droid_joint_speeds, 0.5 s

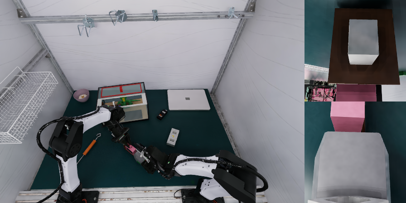R joints 60 78 29 -2 5 6, 172 -30 41, 39 50 -77, 79 -61 0, 58. L joints -26 116 82 -71 43 -73, 243 63 81, -45 -54 -72, 77 -63 -1, 15. Camera -129 -75 856, 67 0 -74, -2 -100 -2

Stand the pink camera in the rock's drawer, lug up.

[0.00, 0.00, 0.00, 0.00, 0.00, 0.00, 0.82, 0.00, 0.00, 0.00, 0.00, 0.00, -0.01, 1.00]
